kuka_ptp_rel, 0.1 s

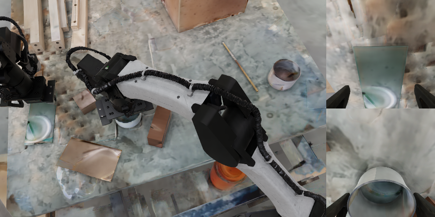R joints 49 141 122 -64 6 36, 347 71 33, 16 2 -99, 21 -98 2, 93. L joints 4 122 91 -57 0 6, 412 324 39, 4 0 -100, -5 -100 0, 93. Camera 2 1 718, 45 -5 -89, -13 -99 -2

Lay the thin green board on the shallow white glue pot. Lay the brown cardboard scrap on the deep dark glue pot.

R: PTP_REL {A1 -0.01, A2 -2.14, A3 -0.13, A4 0.06, A5 -0.01, A6 0.03}
R: GRIP(93.8)
L: GRIP(94.0)
